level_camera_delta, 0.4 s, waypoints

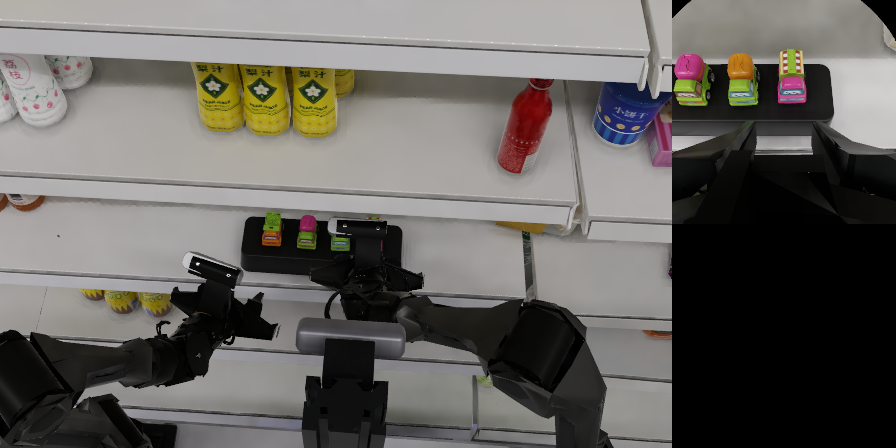R 47 1142 551, 4 76 65, 100 1 -7, 43. L -140 1148 503, 27 67 69, -93 0 36, 46. Camera 1248, 0 88 48, 100 0 0

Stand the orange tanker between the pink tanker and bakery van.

R572499437500499498503 L500500500500500500501
